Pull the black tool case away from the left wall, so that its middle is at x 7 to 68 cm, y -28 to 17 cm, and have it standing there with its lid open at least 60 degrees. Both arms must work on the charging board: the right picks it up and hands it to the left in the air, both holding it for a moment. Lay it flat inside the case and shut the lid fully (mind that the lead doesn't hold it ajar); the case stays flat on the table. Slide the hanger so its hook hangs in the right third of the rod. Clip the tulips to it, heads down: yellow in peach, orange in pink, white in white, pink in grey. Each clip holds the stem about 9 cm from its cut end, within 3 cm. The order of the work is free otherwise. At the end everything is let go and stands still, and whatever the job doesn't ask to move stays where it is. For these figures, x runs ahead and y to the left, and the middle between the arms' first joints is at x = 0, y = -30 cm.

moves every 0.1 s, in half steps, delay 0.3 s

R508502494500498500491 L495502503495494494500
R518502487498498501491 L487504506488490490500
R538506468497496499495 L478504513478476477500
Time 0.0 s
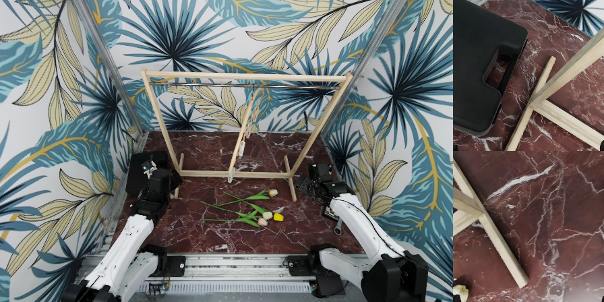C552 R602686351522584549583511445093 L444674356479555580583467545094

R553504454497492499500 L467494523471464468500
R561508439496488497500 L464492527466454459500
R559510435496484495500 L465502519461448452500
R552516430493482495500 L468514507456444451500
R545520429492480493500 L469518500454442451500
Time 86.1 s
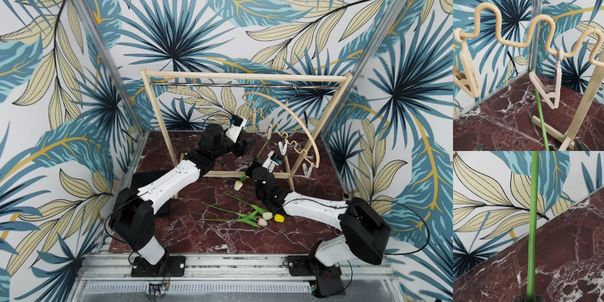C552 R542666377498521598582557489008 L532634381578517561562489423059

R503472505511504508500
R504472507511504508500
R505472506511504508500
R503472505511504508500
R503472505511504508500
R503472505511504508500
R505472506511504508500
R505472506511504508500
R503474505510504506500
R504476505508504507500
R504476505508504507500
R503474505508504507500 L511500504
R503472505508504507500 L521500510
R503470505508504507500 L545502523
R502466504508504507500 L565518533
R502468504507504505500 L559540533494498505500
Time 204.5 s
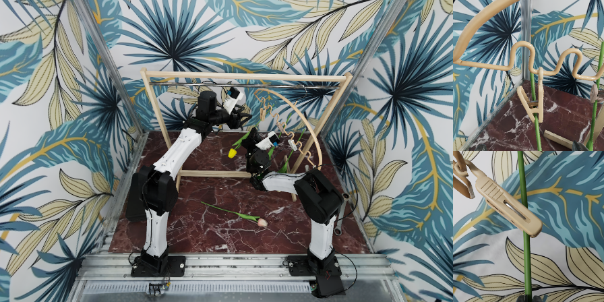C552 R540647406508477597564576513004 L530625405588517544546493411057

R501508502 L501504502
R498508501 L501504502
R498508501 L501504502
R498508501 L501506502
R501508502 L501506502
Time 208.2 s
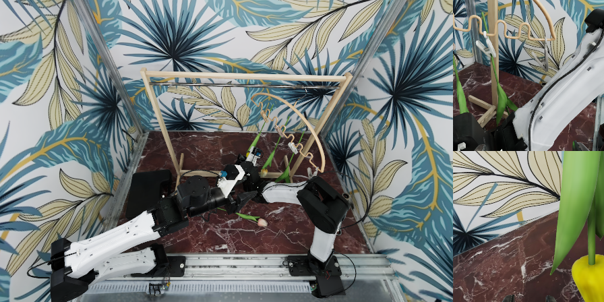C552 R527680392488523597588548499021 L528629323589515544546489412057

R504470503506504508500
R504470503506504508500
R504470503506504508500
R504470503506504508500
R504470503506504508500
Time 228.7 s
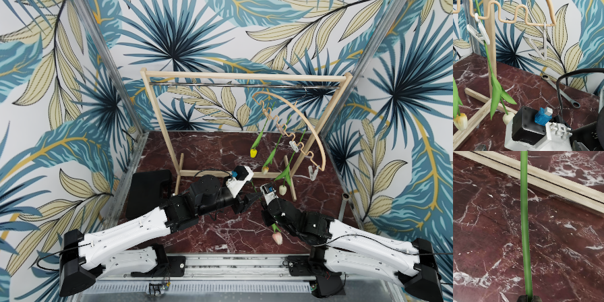C552 R547680332466563570590502543004 L535636325588521543546489412057

R587484518533570553500 L602474544505492487500
R588484515534568555500 L600476540503494487500
R590482511536566556500 L597480539503494487500
R586482507535560554500 L578480533502494490500
R584480503536558551500 L561480524502496490500
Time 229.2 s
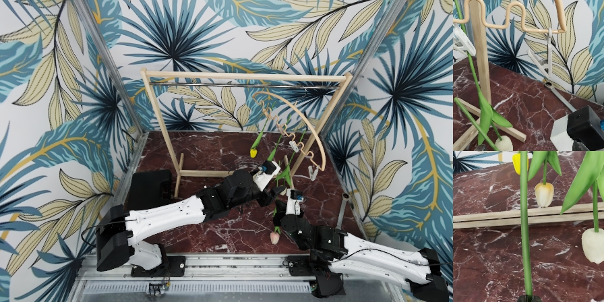C552 R562677333480540589596528509004 L556639333587522545548489413057

R569470504529548541500 L536478514503496492500
R554462505524538531500 L521476507503498492500
R536458505517526516500 L513478505501498493500
R522456505511518508500 L513482503502500495500
R513460505506512504500 L513484503
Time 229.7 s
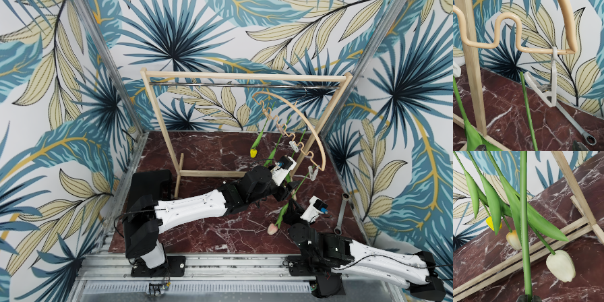C552 R575673334499520598581557489004 L567640338586520547550489414057

R509472505504510498500 L513484503
R508492503503508492500 L513484503
R507502501502506490500 L513484503
R507502501502506490500 L513484503
R507502501500506491500 L513486503
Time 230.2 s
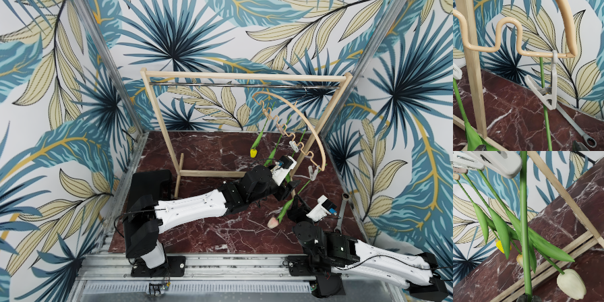C552 R578666334503515599575565488004 L567639338586519548550489414057

R508502503501506493500 L512488501
R508502503501506493500 L506496499
R505500502501506493500 L505498497
R505500502501506493500 L506498499
R505500502501506493500 L504498500
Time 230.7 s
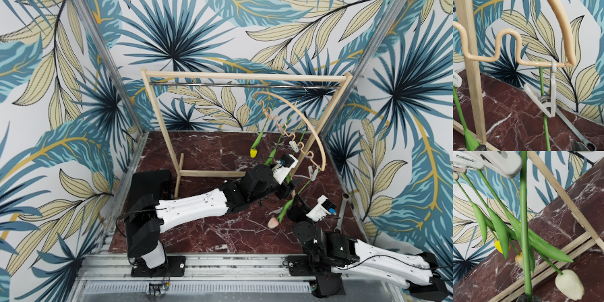C552 R578666334504515599575565487004 L568637339586518548550488414057

R505500502501506493500 L504498500
R505500502501506493500 L504500500
R505500502503506492500 L504500500
R505498502503506492500 L504500500
R505498502501506493500 L504500500
R505500502501506493500 L504500500
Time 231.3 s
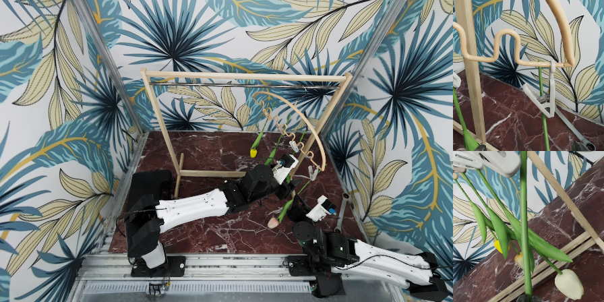C552 R578666334504515599575565487004 L569637339586518548550488414057

R505500502501506493500
R505500502503506492500
R505500502503506492500 L502496499
R506500504501506493500 L500496500
R506500504501506493500
R505500502501506493500
R505500502501504493500
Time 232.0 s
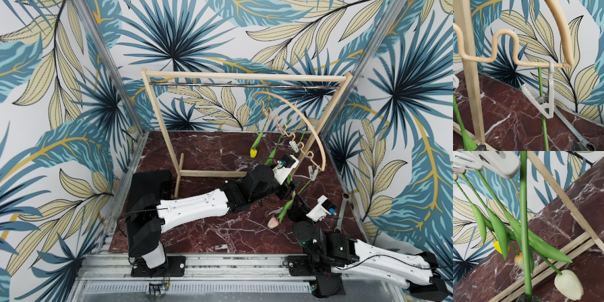C552 R578666334504515599575565487004 L569637338586517547550488414057

R505500502501504493500 L511502504
R505500502501504493500 L520504508
R506500504501504493500 L544510516
R506500504501504493500 L560518522497498499500
R506500504502504495500 L549516518
R506500504 L544516516
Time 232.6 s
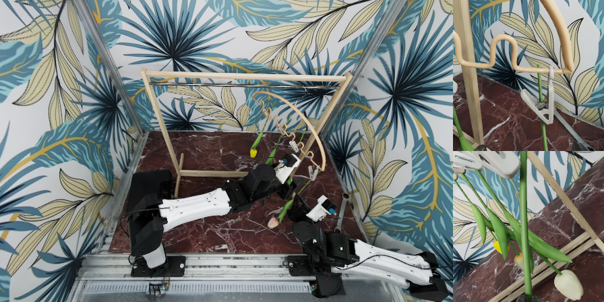C552 R578666334504515599575564487004 L571637339586517548550488414057

R506500504 L537510515
R504504505 L537502515
R502506504499502494500 L529508513
R502508504499500494500 L522514509
R501508502499500494500 L520514508
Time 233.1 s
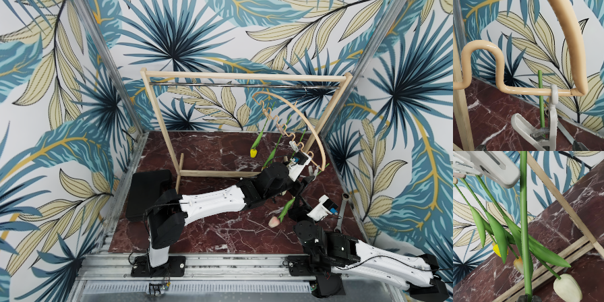C552 R579665334505514599575564486004 L582639343586516548550487415057

R501508502 L520512508499498503500
R499510503499500494500 L519514506
R499510503499500494500 L516516505498498505500
R499510503 L514518506496498506500
R499512503 L512518507497498508500
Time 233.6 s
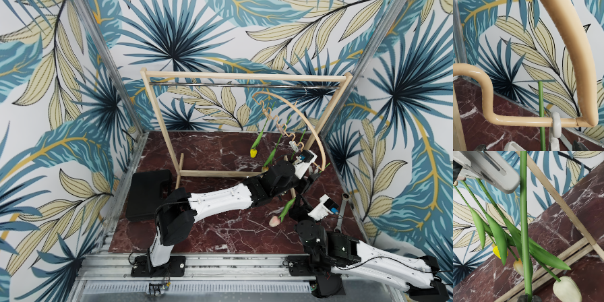C552 R580664335506514599576564486004 L587639345586515549551487415057

R499512503 L509520505497498508500
R498510501 L504522503497498508500
R498506501 L501524502497500508500
R498506501 L500522500497500508500
R498506501 L500522500496500506500
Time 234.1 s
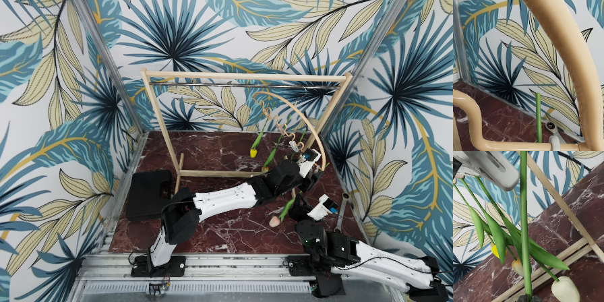C552 R580665335506514599576563486004 L589639346586514550551487415057

R498506501 L501520502496500506500
R498506501 L501520502496500506500
R498506501 L500520500498500505500
R498506501 L500520500499500507500
R500506500 L500520500499500507500
R500504500 L500520500499500507500
L500520500496500506500
L500520500496500506500
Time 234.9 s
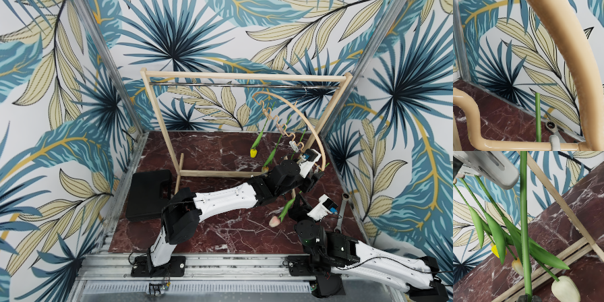C552 R580665335506514599576563486004 L590639346585515550552487415057

L500520500498500505500
L500518500
L500518500
L500518500
L502518499
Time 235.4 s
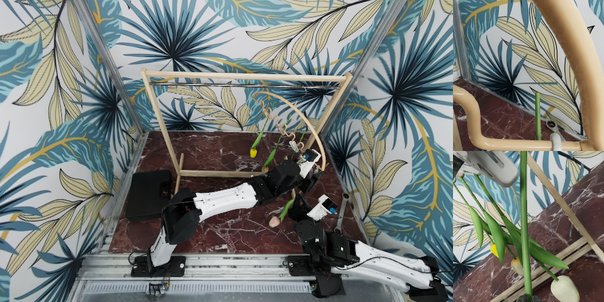C552 R579666335506514599577563486004 L589639346585515550552487416057

L500518500
L500518500
L500516500
L500516500
L500516500
L500516500
L500516500498500505483
L502516499498500505483
L501514497498502505476
L502510495499502503485
L504506489499502503464
L505506487498504501472
L506506486496504502483
